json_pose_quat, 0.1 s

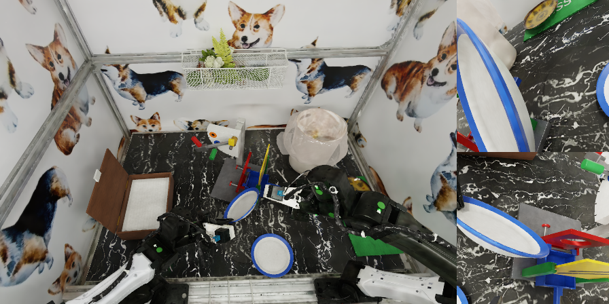R 192 -68 301, 50 62 -60, 85 -24 46, 35. L 174 68 181, 38 -88 -30, -78 -12 -61, 4. Camera -128 69 894, 63 -1 -77, -3 -100 -1
{"right": {"position": [0.192, -0.068, 0.301], "rotation": [0.061, -0.650, -0.615, -0.442], "gripper": 0.035}, "left": {"position": [0.174, 0.068, 0.181], "rotation": [0.137, 0.480, -0.648, 0.575], "gripper": 0.004}}

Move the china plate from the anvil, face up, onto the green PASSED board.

{"right": {"position": [0.179, -0.076, 0.301], "rotation": [0.024, -0.574, -0.707, -0.412]}, "left": {"position": [0.170, 0.058, 0.172], "rotation": [0.072, 0.411, -0.704, 0.575], "gripper": 0.000}}
